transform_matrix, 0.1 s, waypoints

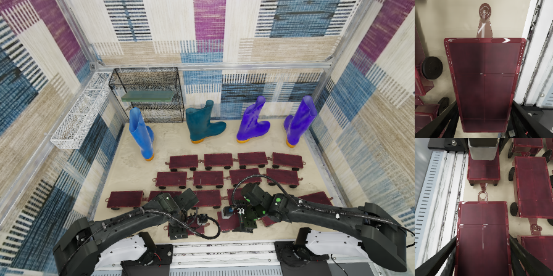R 107 -44 66, -3 61 -79, 100 7 1, 75. L 95 168 42, -1 -10 -99, -100 -5 1, 75. Camera -114 57 879, 63 0 -78, -2 -100 -2
right matrix: -0.057 0.998 -0.034 0.107 0.788 0.066 0.613 -0.044 0.614 0.008 -0.790 0.066; gripper: 0.075
left matrix: 0.055 -0.998 -0.005 0.095 -0.993 -0.054 -0.102 0.168 0.101 0.011 -0.995 0.042; gripper: 0.075

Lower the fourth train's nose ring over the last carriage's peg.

right matrix: -0.047 0.998 -0.038 0.106 0.790 0.060 0.610 -0.030 0.611 -0.001 -0.792 0.061; gripper: 0.069
left matrix: 0.055 -0.998 0.011 0.097 -0.989 -0.056 -0.137 0.160 0.138 -0.003 -0.990 0.041; gripper: 0.068
